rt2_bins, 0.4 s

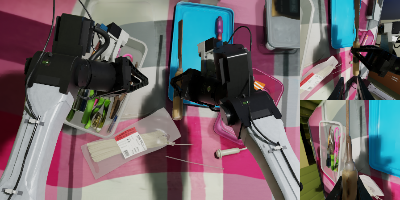R 381 -37 126, 29 60 -75, -11 -75 -65, 22. L 368 52 191, 5 -73 -69, 5 -68 73, 24. Camera 227 27 861, 15 0 -99, 2 -100 0

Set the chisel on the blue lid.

0 164 112 112 34 136 119 240 122 185 104 213 132 104 190
